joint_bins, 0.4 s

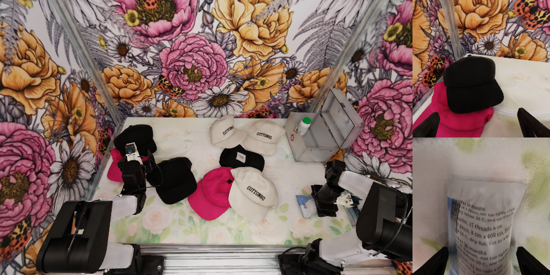R joints -25 90 44 -42 8 75, 212 -425 20, -2 -14 -99, -99 16 0, 80. L joints -1 84 21 50 -18 -3, 387 350 147, 93 29 -22, 30 -95 -2, 93. Camera -61 58 795, 64 -1 -76, -1 -100 0

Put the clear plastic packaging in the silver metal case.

128 128 128 128 128 128 218 128 128 128 128 128 128 255
